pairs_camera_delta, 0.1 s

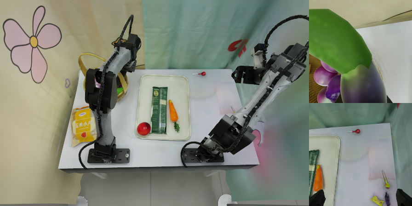R 371 -112 726, -10 -15 98, 99 5 11, 93. L -171 -190 970, -33 12 94, 93 22 30, 40. Camera 902, 2 -49 -87

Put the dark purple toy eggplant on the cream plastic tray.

R: position x=+0 y=+0 z=+0 rotation rx=+0.1 ry=+0.0 rz=+0.0 grip=+1 | L: position x=+38 y=-43 z=-19 rotation rx=+18.9 ry=+0.7 rz=+6.5 grip=-7
